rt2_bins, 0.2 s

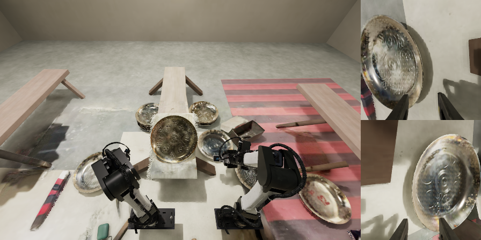R 320 -202 119, 49 30 -82, 86 -2 51, 36. L 245 439 116, 33 43 -84, -13 -86 -49, 36. Camera -89 77 949, 66 -1 -75, 0 -100 1

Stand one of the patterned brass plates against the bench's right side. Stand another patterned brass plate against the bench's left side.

0 128 128 124 127 126 132 158 126 130 124 130 129 127 158
